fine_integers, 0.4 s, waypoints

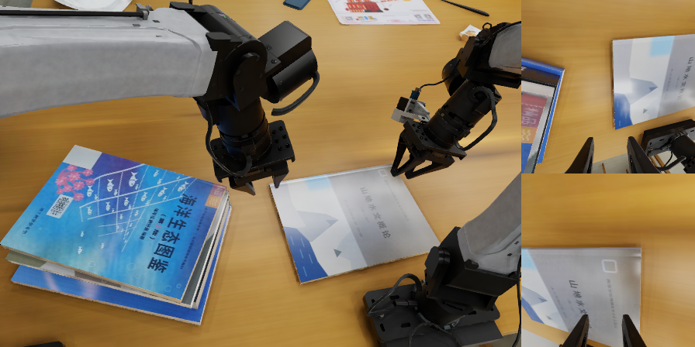R 232 -355 55, -7 31 -95, -7 -95 -31, 33. L 186 -74 127, -2 -28 -96, 2 -96 28, 33. Camera -112 28 567, 58 -18 -80, -18 -98 9
23239,-35517,5522,-28199,832,1159,3272,18627,-7401,12652,28540,203,-271,3294

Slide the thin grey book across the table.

19535,-38479,6368,-27317,-815,459,3170,17143,-10673,9894,27997,1096,-5,3212
